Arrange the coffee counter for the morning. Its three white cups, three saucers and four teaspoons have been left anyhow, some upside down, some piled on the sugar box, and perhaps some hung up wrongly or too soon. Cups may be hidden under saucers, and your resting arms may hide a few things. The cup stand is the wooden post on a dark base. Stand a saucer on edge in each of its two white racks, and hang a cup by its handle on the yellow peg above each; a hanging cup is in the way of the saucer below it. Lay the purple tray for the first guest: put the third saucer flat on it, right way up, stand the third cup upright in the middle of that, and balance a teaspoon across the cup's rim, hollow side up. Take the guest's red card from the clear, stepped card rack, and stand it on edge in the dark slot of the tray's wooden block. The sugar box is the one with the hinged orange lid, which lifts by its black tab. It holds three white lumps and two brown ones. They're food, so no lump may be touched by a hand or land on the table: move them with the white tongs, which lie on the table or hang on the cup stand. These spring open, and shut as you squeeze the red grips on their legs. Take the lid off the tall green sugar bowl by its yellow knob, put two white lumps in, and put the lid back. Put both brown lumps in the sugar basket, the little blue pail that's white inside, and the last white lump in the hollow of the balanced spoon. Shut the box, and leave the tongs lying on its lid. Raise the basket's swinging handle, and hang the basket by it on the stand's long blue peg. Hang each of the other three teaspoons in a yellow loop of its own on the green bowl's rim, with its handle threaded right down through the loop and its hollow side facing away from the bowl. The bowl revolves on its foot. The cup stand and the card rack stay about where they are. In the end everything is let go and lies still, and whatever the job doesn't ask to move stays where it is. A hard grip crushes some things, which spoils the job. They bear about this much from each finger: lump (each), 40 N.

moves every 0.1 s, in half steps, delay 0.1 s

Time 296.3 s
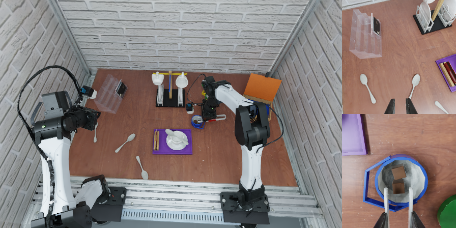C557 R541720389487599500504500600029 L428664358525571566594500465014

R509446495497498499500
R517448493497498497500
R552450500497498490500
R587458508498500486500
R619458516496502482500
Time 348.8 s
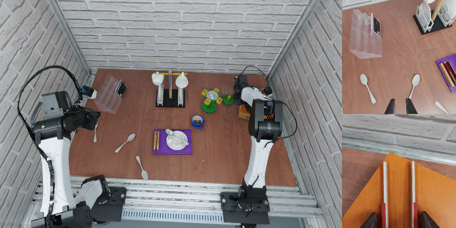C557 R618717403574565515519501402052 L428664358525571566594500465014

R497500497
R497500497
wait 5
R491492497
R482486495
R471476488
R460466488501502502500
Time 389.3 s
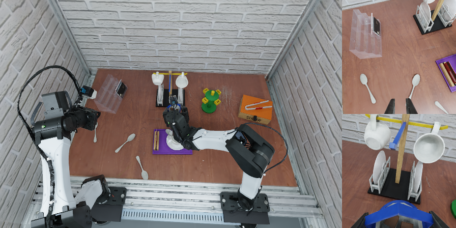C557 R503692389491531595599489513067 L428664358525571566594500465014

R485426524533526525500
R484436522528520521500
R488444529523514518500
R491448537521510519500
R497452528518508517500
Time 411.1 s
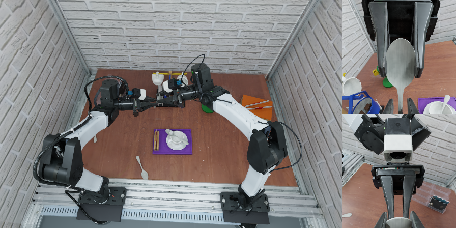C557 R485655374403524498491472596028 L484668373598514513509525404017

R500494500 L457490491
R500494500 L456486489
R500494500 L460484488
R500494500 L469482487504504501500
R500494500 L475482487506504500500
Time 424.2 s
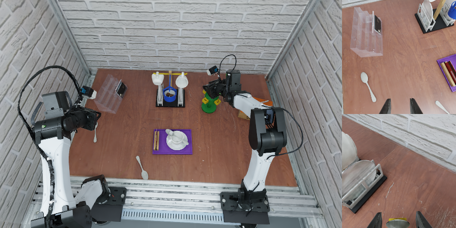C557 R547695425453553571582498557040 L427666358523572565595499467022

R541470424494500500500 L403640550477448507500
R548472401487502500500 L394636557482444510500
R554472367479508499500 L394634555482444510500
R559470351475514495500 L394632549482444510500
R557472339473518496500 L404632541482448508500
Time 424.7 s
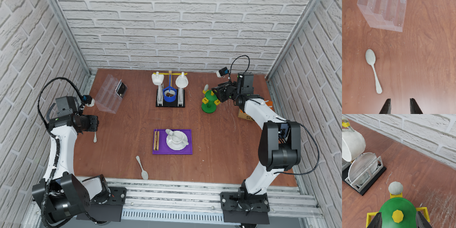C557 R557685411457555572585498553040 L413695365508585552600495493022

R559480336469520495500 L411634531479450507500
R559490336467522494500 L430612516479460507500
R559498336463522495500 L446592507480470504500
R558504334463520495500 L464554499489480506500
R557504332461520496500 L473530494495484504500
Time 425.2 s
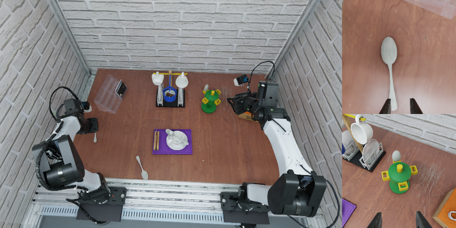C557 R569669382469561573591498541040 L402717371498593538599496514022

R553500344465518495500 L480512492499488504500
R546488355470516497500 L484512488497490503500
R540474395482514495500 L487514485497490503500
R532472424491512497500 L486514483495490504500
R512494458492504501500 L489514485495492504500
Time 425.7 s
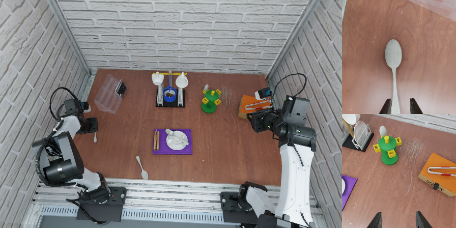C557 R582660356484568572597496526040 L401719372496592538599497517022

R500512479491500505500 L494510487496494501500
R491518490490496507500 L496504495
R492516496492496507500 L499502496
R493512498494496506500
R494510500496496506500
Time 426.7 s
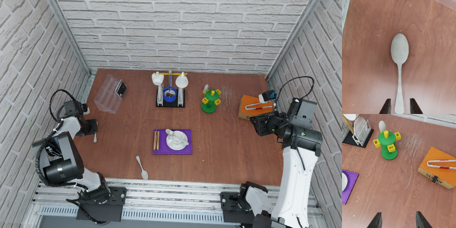C557 R583660352483570569597499525040 L399720370494593536598498520022

hold
R500504500
R500504500
R500504500
R500504500
R500504500
R500504500
R500504500 L499520509
L497538518
L495540518
L496542520
L497534522
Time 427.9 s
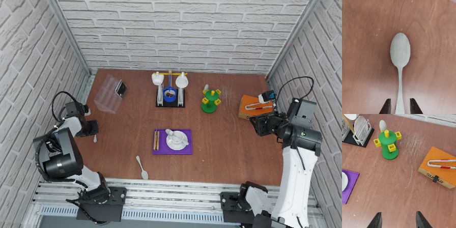C557 R582660352483570569597499525040 L399725371495594535598498520022

L497530524
L498530520
L500526519
L501522516
L502520514
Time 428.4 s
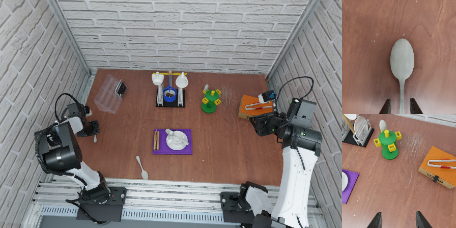C557 R582660352483570569597499525040 L398729373494593536598498520022

L502520512
L502522512
L504522511
L504518507
L504512507
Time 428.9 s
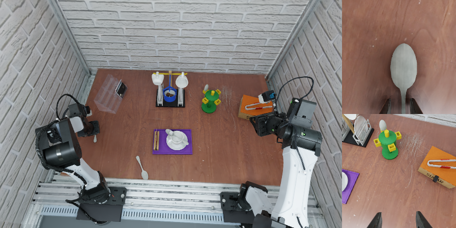C557 R582660352483570569597499525040 L397732375494593536598498521022

L504510505
L506510504
L505510503
L505510503
L505508503
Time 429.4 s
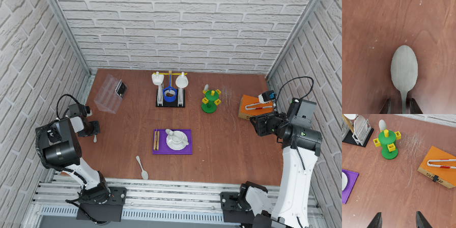C557 R583660352483570569597499525040 L397732375494593537598498521022

L505506503
L504506501498502501477
L502504499498502501477
L503506497497502499492
L504506492
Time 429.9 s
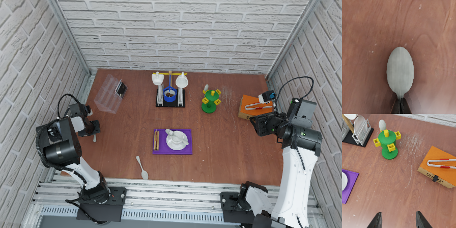C557 R583660352483570569597499525040 L397733376493592538598499521004

L504506492
L504506492
L504506492
L504506492
L504504492
L504504492
L504504494
L504504494
L503504497
L503504497
L503504497
L503504497
L503502497
L503502497
L503504497
L503502497
L503502497
L501502497
R471504509501486504505 L503490497
R441510519503470510505 L503478497
R393508539510444518500 L504456492497500499497
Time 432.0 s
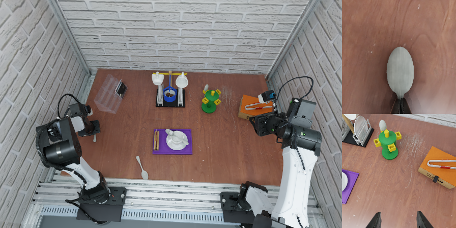C557 R581660353481570569596499527043 L397733376493593537598499520004

R355500553518424524500 L504436486496500499497
R332486558526410529500 L505410496502502499497
R325480558531404532500 L504388518513506500497
R328482553531404532500 L531378538534520495497
R331482544529404533500 L563378545551534488497
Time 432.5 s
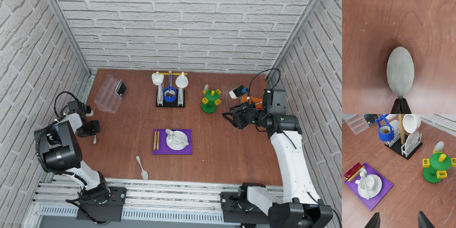C557 R553665364442561554573509568044 L401726371501596529598494518004

R335486534527404531500 L603382538563550480497
R338482531526404534500 L629386534569562474497
R343474529526406536500 L646384535576570469497
R350474523524408536500 L653374539586572466497
R365478518517418532500 L656364540591574464497
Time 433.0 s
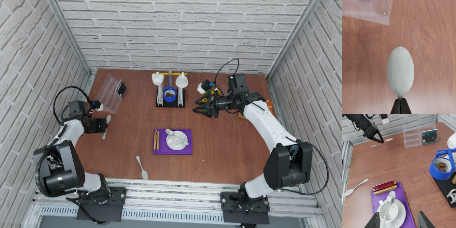C557 R521669375412545515522512597044 L423712372530582548595475484004

R378484508510424530500 L658356540598576464497
R403486506505440523500 L656350536600576464497
R421488509504454520500 L658348529602576463497
R456488493498470513500 L654346522599572462497
R479486481493482511500 L648348515597570461497
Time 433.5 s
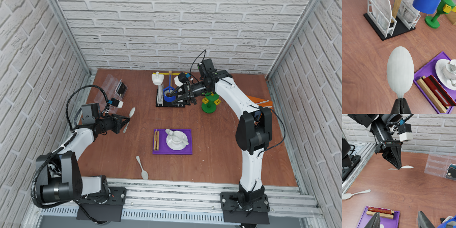C557 R497670385408535484483501599044 L453699373572548550568469433004

R497486472490488507500 L636362511588564461497
R498486473490492507500 L627370503582562461497
R497484478489492506500 L604392502567548468497
R496486480489494506500 L583410503555538474497
R496486482491494505500 L549412509546522481497
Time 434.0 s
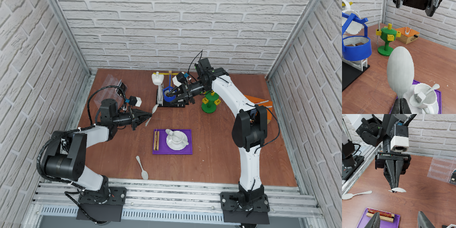C557 R496670384408533480479500598044 L477691373594520529533479408004

R496496487492496502500 L525410513544510486497
R498500492494498502500 L509412514541502489497
L504420511537500490497
L504424511535500491497
R501504502 L506426511533500491497
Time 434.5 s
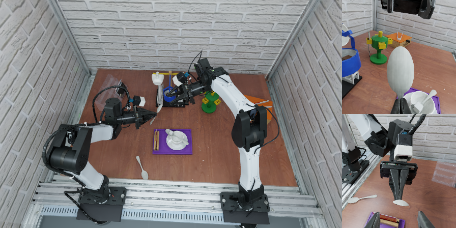C557 R496667382407530477476503597044 L483689373597513522524483404004

R501506504 L505432509531500492497
R501506504 L502444506525500494497
R501506502 L501464502518500496497
R501504502 L501484502510500499497
hold
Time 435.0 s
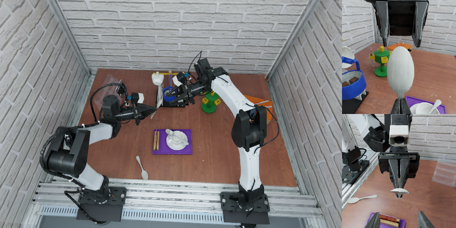C557 R496668382408530477476503597044 L483680374597507523523495403004

hold
hold
hold
hold
hold
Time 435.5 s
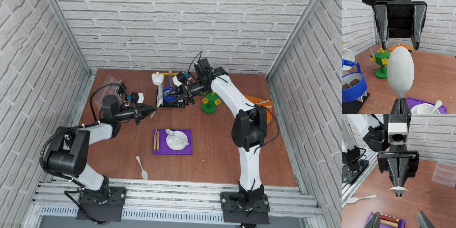C557 R496668382407530477477503597044 L483680374597507523523496403004

L498504501
L498504501
L498504501
L500504500
R486496496499508498500 L498504501
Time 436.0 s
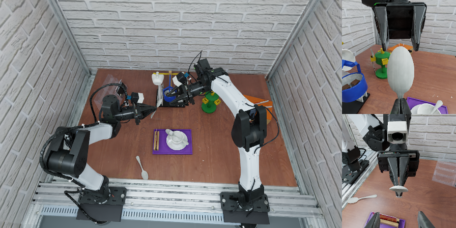C557 R496668382407530477477504597044 L483680374597506523523497403004

R472496492497516497500 L498504501
R460490488499516498500 L500504500
R455468496509514501500
R460458507516512503500
R470468512513510502500
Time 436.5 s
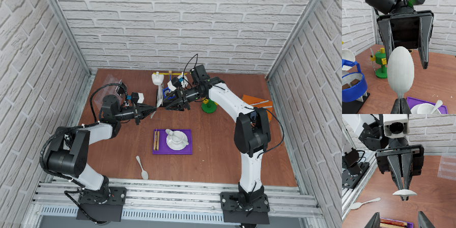C557 R491673378407531479482512598044 L483680374597507523523497403004

R476476510511508501500
R479478507511506501500
R482482504511506501500
R482484502511504501500
R482484502511504501500
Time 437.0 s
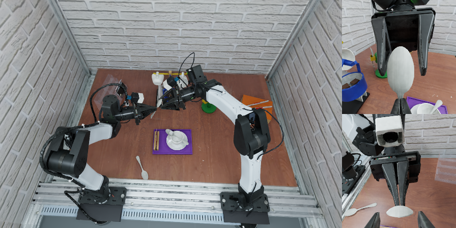C557 R486672379407531482484511598044 L483680374597507523523497403004

R482480502513504502500
R486480502511504503500
R492480502511504501500
R496476506511504503500
R497476505513504502500
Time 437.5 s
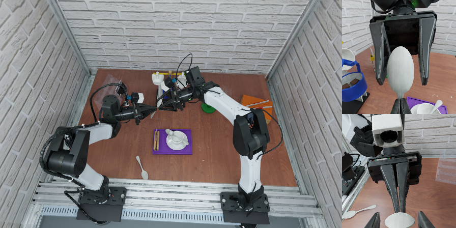C557 R484673379407531482485512598044 L483680374597507523523497403004

R497476505513504502500
R497478503511502501500
R498476501511502501500
R497478499509502501500
R500480500507500502480
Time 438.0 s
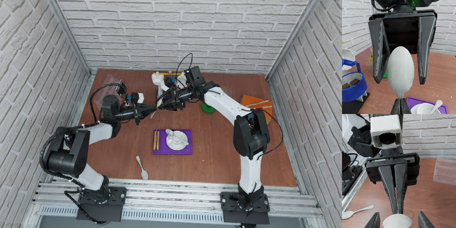C557 R484672379406531484486509599044 L483680374597507523523497403004

R501488502505500503480
R499498503503500501489
hold
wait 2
R499500503500500500492
R499500503500500500492
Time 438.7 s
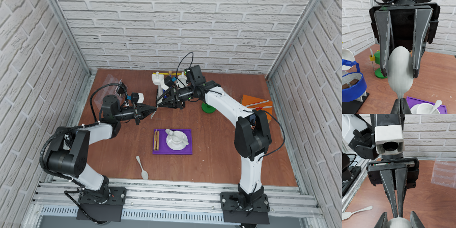C557 R484670379406531485486506599028 L483680374597507522522497403004

R499500503500500500492
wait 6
L500502500497500499514
L500502500497500499514
L491502499497500499511
R501510497 L482502495
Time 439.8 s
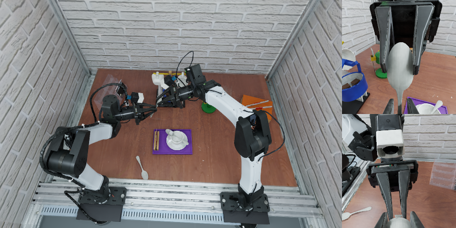C557 R484669379406531486486505599027 L483680374597507523523496403016

R501512497 L472502492
R501512497 L465502488
R501512497 L458498482
R501512497 L459494476
R501512497 L460492473503506501500
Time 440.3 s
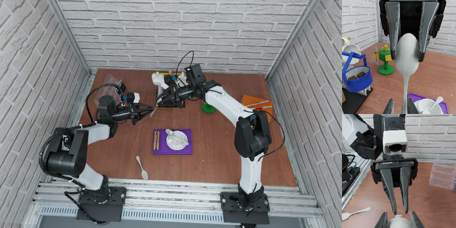C557 R484668380406531486486504599027 L478681375597507525526494404016

R501512497 L469494474503508501500
R501512497 L476498476501508502500
R501512497 L480502477500508500500
R501510497 L479500480500506500500
R501506497 L479498480
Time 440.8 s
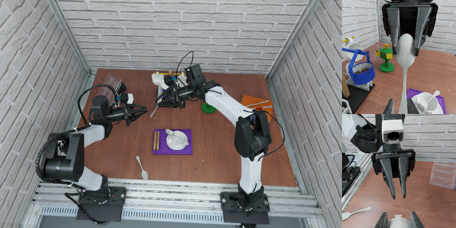C557 R484669379406531485486505599027 L473680373597507525525495403016

L479498480
L483498478500506500500
L489500480500506500500
L494500481500506500500
L497500484500506500500
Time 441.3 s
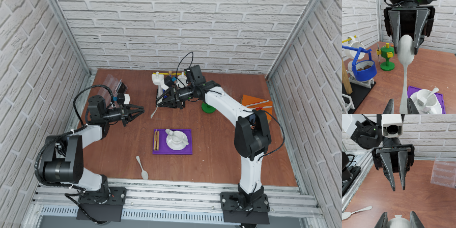C557 R484670379406531485486506599027 L470680372597507525525495403016

L497500484
L498498486
L496496487
L496496489
L498500492
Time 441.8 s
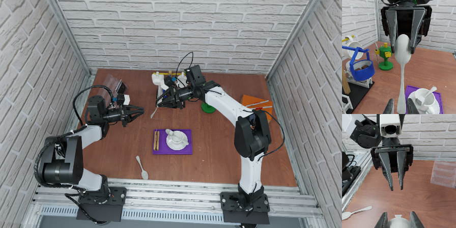C557 R484670379406531485486506599027 L469680371597508524524496403016

L500502494
L501504497
hold
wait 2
R529496512499512496490 L492476520498490501500
R558496523498524492490 L481454538495482504500
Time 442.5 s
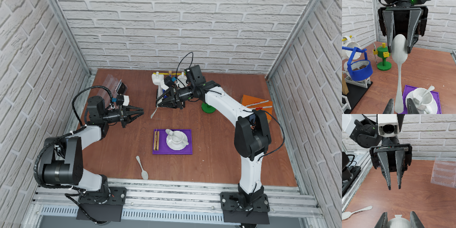C557 R484670379406531485486506599027 L469680370597507522523495403016

R606492542496546482490 L466434551486468509500
R644476563500564475490 L454422561479456513500
R666466573503574470490 L445444551470448518500
R670472571500578466490 L438474541461444521500
R668488566495578464490 L423500529456440527500
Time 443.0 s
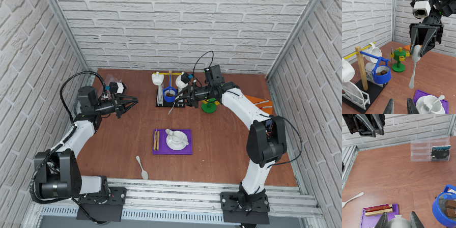C557 R507672387410543510517511598027 L463666377591514540541491409016

R669498563491578465490 L409508519456436533500
R671494562491576467490 L398512495457434541500
R673488560494576468490 L389516475458434545500
R661482555499570471490 L388522446455438548500
R648468555504564473490 L387526423453440551500
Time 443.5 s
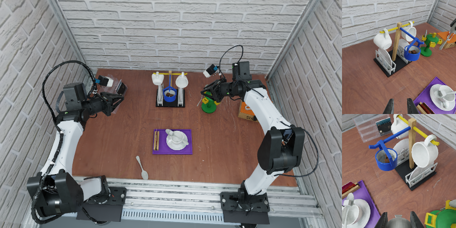C557 R539673398433561543560510579027 L447665378565542563574484434016

R621458549510552478490 L398518405455448548500
R603452545513544481490 L408508391458454547500
R571472532513530487490 L431494409472464536500
R547492523511522490490 L449484432484474528500
R529490518511514494490 L467490462491484518500
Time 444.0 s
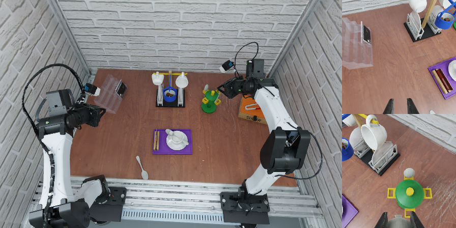C557 R558674403453568556579504562027 L431664361533567566592494460016

R522484516511510494490 L476492485495490512500
R519470519515510495490 L485494499498494507500
R519466519516508497490 L487490504500496506500
R519466519516508497490 L487488506502496506500
R518468515514508498490 L488486508502496506500
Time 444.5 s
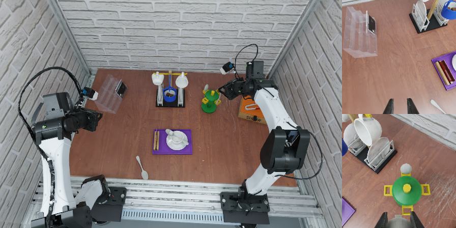C557 R559676404455569556580504560027 L429665357528571565593496464016

R515470514513508496490 L490486507504496505500
R509474510510506497490 L494490506
R506480504508502498490 L497498503
R503490503
R501496502
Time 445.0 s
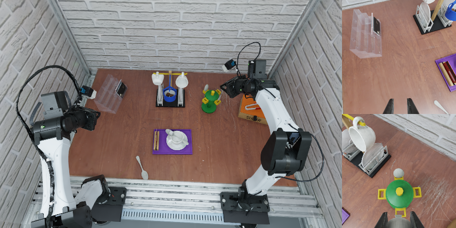C557 R561673405458567561582499557027 L428663357525571566594500466016

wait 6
R501500502503496501490
R503504503503492503490
R501510504503492503490
R499518503501492504490
R492524501499492504490
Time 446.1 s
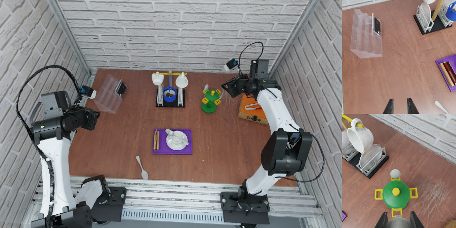C557 R563672406458566562581498558027 L427663357524571566594500466016

R491532499497494505490
R492542496495496504490
R494546496493496504490
R494538496495496504490
R494530496495496504490
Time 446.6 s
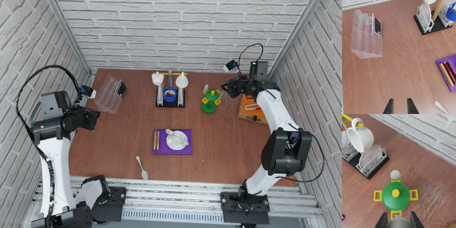C557 R562674406456564563581497559027 L427663357524571566594500466016

R494528496495496504490
R494526496494496502490
R494528494492498502490
R494528494492498502490
R494526494492498502490
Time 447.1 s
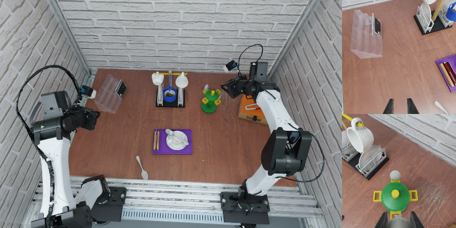C557 R562674406456564563580497559027 L427663357524571566594500466016

R495520497494498502490
R496512499
R498510501
R498510501
R498508501
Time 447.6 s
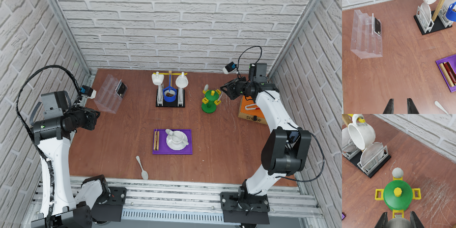C557 R562676406455565561580499560027 L427663357524571566594500466016

R499506498
R499502498
hold
hold
hold
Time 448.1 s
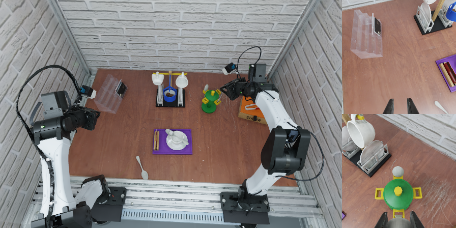C557 R562678406455565561580499560027 L427663357524571566594500466016

R500504500
R500510500
R500516500
R500516500
R499518503
R499518503
R499524504
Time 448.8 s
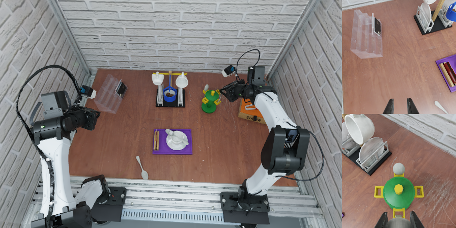C557 R562681405455566561580499560027 L427663357524571566594500466016

R501528504
R502532506
R500534506
R500538506
R498538507
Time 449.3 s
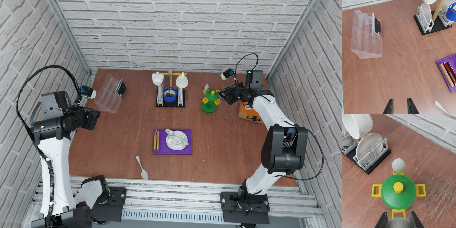C557 R562686406455565561580499560027 L427663357524571566594500466016

R499530504
R499526504
R499524504
R499526504
R499522503
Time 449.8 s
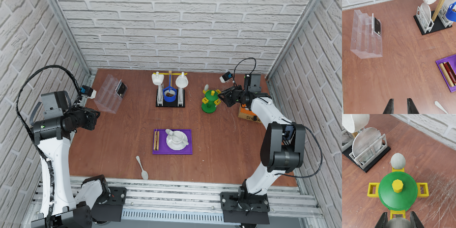C557 R562691406454565561580499560027 L427663357524571566594500466016

R499520503
R499520503
R497524503
R497520503
R499514503
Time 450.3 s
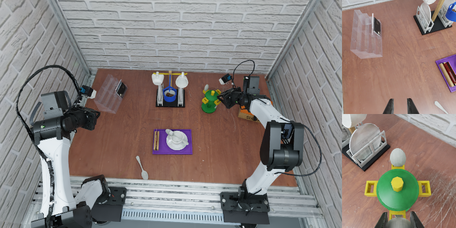C557 R562694406454565561580499561027 L427663357524571566594500466016

R499506503
R499504503
R499504503
R499504503
R501502502
R501502504
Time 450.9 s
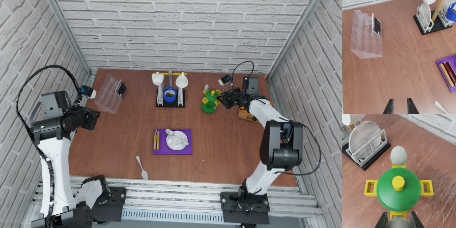C557 R561695406454565561580499561027 L427663357524571566594500466016

R501502504500502500514
R501500502500502500514
R501500502500500500510
hold
hold
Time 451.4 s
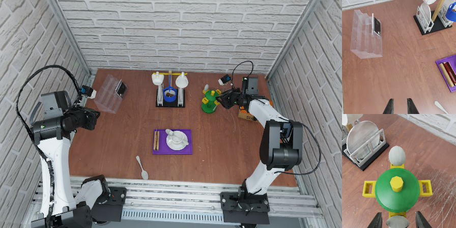C557 R561696407455565561580499560040 L427663357524571566594500466016

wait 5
R506492492 L511518490501518508508
R510484486 L523536480499538517508
R517478474 L542568461499572536505
R517470461497498499500 L556594446497596549500
R530452438496500499500 L563606436498614559500
